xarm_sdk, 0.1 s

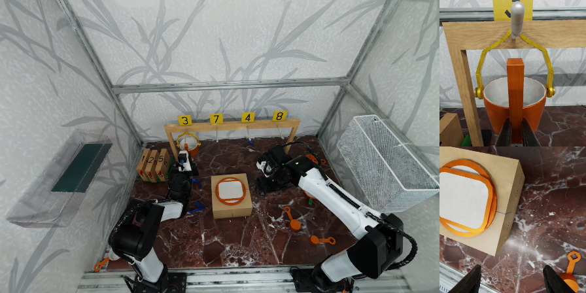R 297 -116 178, 18 29 -94, 30 -93 -22, 63. L 465 209 206, 100 0 9, 0 -100 0, 11. Camera -54 50 869, 65 1 -76, -2 -100 -3
right.set_servo_cartesian([296.8, -116.4, 177.7, -166.6, -14.7, 14.5])
right.set_gripper_position(590)
left.set_servo_cartesian([465.2, 209.3, 205.7, 2.6, -85.1, 177.6])
left.set_gripper_position(107)

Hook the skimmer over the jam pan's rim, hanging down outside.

right.set_servo_cartesian([296.6, -116.2, 177.5, -166.6, -14.6, 14.6])
right.set_gripper_position(598)
left.set_servo_cartesian([466.5, 208.5, 199.3, 3.3, -86.2, 176.8])
left.set_gripper_position(0)
